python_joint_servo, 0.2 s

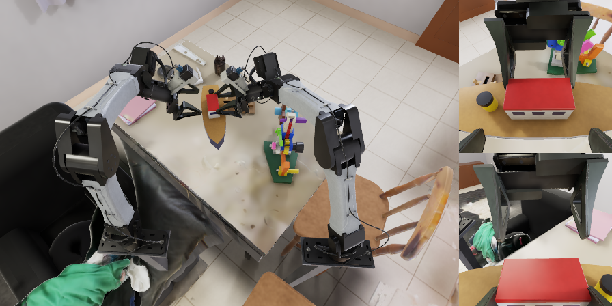R joints 27 126 106 -24 -67 -41, 396 70 214, -17 95 -27, 98 18 -1, 70. L joints -5 102 88 -51 57 62, 385 137 229, 16 -85 -50, -98 -18 -2, 89. Camera -189 0 857, 53 3 -85, 5 -100 -1
right.servo_j([0.477, 2.191, 1.845, -0.411, -1.174, -0.709])
right.gripper.move(0.070)
left.servo_j([-0.082, 1.778, 1.535, -0.888, 0.989, 1.077])
left.gripper.move(0.089)

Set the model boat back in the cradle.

right.gripper.move(0.029)
left.servo_j([-0.114, 1.785, 1.487, -0.807, 0.984, 1.015])
left.gripper.move(0.085)
